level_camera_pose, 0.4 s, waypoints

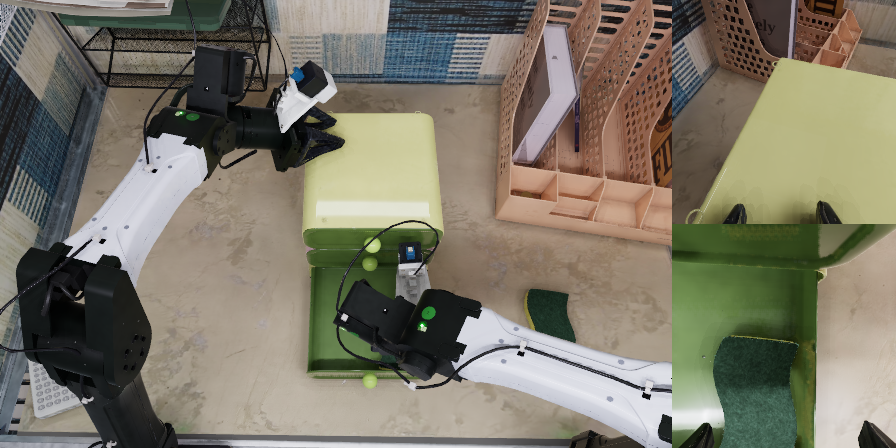R 109 748 198, 12 90 41, 99 -13 1, 79. L -14 619 443, 87 43 24, 28 -2 -96, 36. Camera 858, -1 90 43, 100 1 0
R527687300512590541599487501079 L497655361587543524528498404036

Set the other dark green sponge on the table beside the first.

R522684300514588545599484499078 L495662360584550523531491405036
